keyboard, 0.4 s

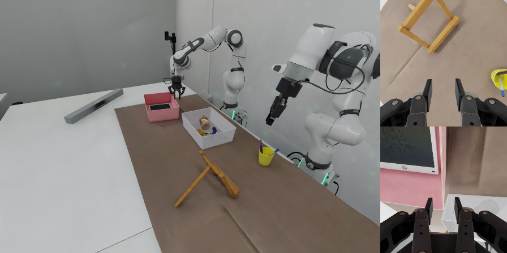R -97 595 1379, 6 75 -66, 95 15 26, 35. L 309 372 646, -31 95 -8, 34 19 92, 34. Camera 727, 0 53 85, 100 0 0

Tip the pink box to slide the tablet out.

R> f1 w1 x1
